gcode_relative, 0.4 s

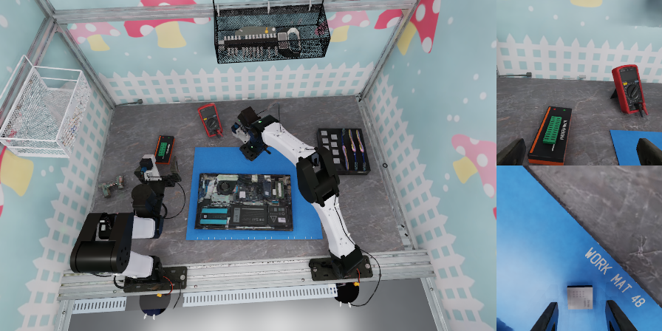R 442 -33 30, 18 16 -97, 68 -73 1, 42. L 368 284 138, 100 -7 -5, -7 -99 8, 94. Camera -95 10 948, 47 -3 -88, -6 -100 0

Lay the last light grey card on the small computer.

T1 G91 G1 X-0.4 Y1.5 Z-0.5 A0.0 B0.0 C0.0 S43.2
